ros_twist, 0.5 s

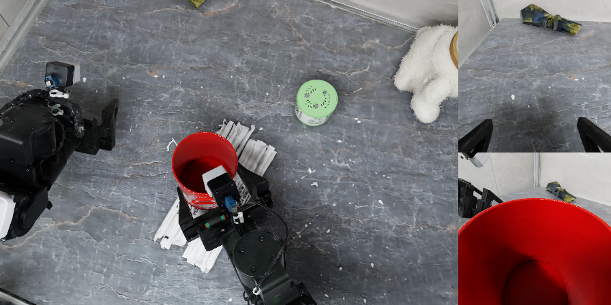R 317 102 69, 63 74 -23, 76 -65 0, 93. L 371 351 55, 86 17 -48, 17 -98 -3, 94. Camera 148 -1 755, 31 13 -94, 38 -92 0

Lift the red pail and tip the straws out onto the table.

right_twist: {linear: {x: -0.005, y: -0.081, z: -0.001}, angular: {x: 0.00, y: 0.00, z: 0.01}}
right_gripper: {position: 0.082}
left_twist: {linear: {x: 0.000, y: 0.000, z: 0.000}, angular: {x: 0.00, y: 0.00, z: 0.00}}
left_gripper: {position: 0.094}
